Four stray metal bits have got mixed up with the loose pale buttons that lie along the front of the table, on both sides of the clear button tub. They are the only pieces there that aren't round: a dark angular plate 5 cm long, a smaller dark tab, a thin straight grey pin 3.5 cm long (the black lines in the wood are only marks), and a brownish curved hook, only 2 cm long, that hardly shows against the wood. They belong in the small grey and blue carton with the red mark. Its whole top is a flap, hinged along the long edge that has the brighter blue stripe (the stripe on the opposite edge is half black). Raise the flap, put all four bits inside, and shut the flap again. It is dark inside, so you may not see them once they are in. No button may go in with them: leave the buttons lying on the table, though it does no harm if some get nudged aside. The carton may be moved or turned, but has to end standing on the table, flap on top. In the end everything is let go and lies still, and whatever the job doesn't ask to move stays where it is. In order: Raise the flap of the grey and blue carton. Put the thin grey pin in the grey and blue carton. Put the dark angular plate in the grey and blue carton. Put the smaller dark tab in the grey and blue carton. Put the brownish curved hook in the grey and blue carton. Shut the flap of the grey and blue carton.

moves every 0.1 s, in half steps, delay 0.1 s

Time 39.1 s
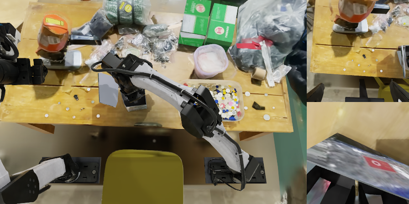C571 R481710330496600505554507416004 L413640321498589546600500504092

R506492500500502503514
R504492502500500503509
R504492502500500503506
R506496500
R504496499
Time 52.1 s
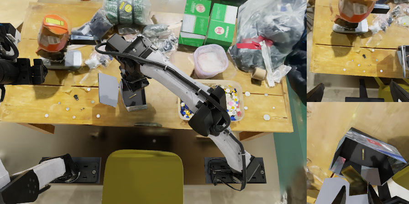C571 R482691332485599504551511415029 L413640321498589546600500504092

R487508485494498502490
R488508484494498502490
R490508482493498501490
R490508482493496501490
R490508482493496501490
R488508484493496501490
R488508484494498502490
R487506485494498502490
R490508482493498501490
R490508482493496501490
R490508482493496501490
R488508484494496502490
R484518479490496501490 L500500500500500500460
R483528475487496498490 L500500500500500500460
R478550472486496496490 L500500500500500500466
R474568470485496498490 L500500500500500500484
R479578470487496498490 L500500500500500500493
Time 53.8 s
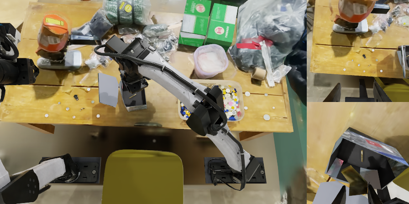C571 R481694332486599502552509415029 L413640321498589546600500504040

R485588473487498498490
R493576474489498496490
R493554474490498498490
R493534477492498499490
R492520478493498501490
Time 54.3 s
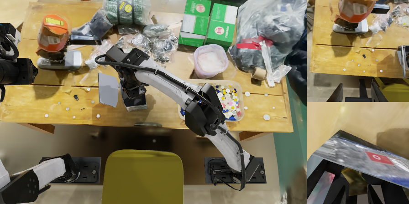C571 R480707330488599499552506415029 L413640321498589546600500504037

R490512479493498501514
R492510478491498502507
R490508479493498501505
R492510478493496501500
R492510478493496501500
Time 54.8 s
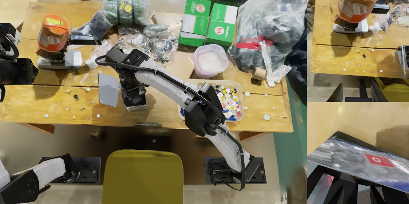C571 R480708330488599499551506414036 L413640321498589546600500504037

R492510478493496501500
R489498481494494502500
R486484483495494504500
R485448486501492504500 L501514502500496500500
R482412489508488509500 L503528503499492498500
R492388494515484514500 L507562505497484500500
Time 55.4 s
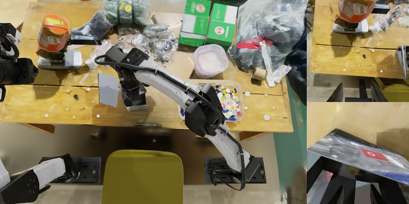C571 R479703329487599499552505415036 L413642322499589545600499505037

R510374494519482513500 L512584505497476500500
R563378484521470503500 L513600502496468498500
R611390478524462495500 L510608502496462498500
R649422470522456483500 L507610502494458500500
R662450478521454479500 L507610502494458500500
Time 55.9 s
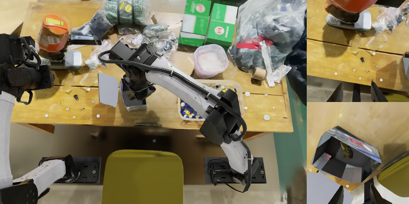C571 R490688323489599503564509424036 L417661324494590543599498517037

R667468484521450476500 L504608502494456500500
R667472484523446475500 L503610503494456500500
R664468481526442475500 L504616505494456500500
R664466481529440475500 L504622505492458499500
R648470484527444476500 L504618502492458499500
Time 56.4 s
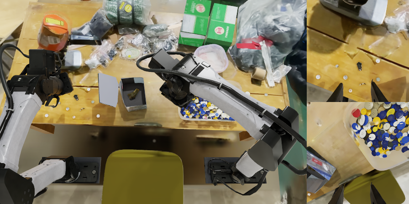C571 R527682316503599514586505449036 L420687327486592537591497541037

R633474488523448477500 L504614502493460501500
R595482494517458480500 L502588499494466502500
R568488499512466484500 L499564496494472502500
R537492502509478489500 L495532497498480504500
R522494504505486493500 L495516497501488504500
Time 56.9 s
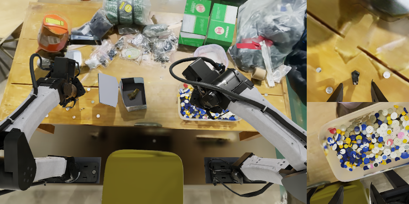C571 R545679313508597524595500468036 L422703328481593531583499555037

R512494505505492496500 L493508495501494504500
R510494505504496499500 L493506495498496504500
R508494503 L495506494
R508494503 L495504497
R508492503 L495504497
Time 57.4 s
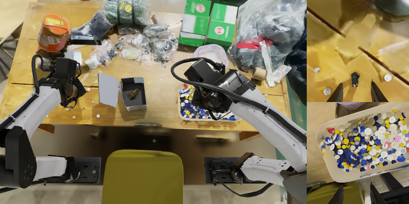C571 R546679313509597524596499472036 L422704328480593531582499558037

R508492503 L495504497
R508492503 L495504497
R508492503 L495504497
R508492503 L495504497
R507494505 L497504497
R505498503
R501500502
hold
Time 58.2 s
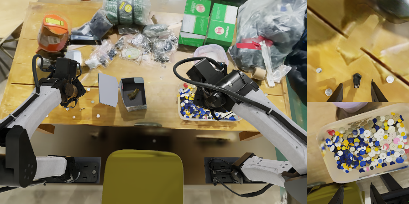C571 R547678314508596526596499473036 L421705328478593530581500559037

hold
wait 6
L502504496
L503508495497500497500
L503508495
L505508496497500497500
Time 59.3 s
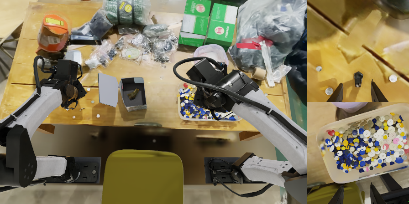C571 R547678314508596526596499473036 L421706327478593529581501559037

L505510493496500495500
L508512493495500494500
L507514496498500494500
L507516496498500494500
L506514498499500493500
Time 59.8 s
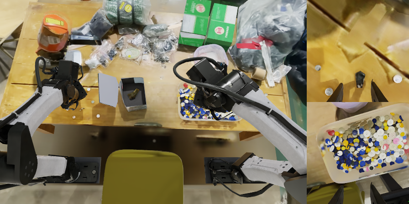C571 R547678314508596526596499473036 L421708326478594526581502559037

L507516499500500494500
L507516502
L506516500
L506514500
L506516500
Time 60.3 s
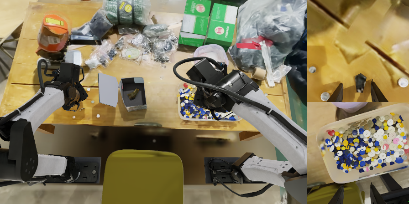C571 R547678314508596526596499473036 L421711325478594526581502559037

L504518499
L500500500500500500500
L500500500
hold
hold
L500500500500500500464
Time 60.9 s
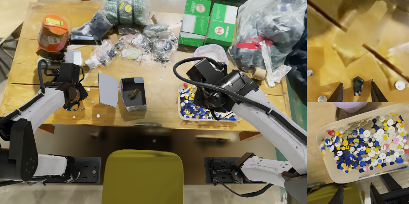C571 R547678314508596526596499473036 L422711327479593528581500559037

L500500500500500500464
L499500498500500500488
L499500498500500500487
L499500498500500500487
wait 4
L499486498
L499472498
L501434502500502500490
L503398513
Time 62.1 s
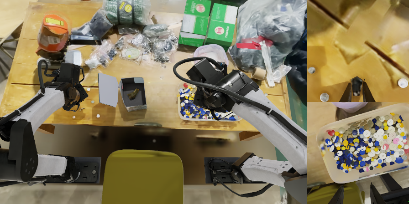C571 R547678314508596526596499473036 L421711324478595524581504559014

L505360533514504495490
L506344540517504495490
L506344532516504494490
L509348529513506494490
L513350524512506492490
